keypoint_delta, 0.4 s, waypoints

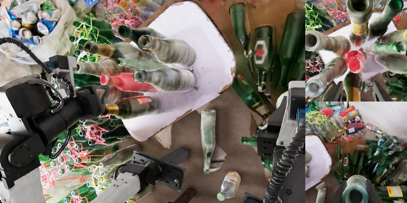R 18 435 -19, 2 65 76, 100 0 -3, 30. L -401 418 5, -6 90 43, 99 1 12, 47. Camera 694, -50 86 -4, 86 50 0

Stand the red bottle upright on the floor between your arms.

R500500500506500500494500501 L494526521497495507506497508
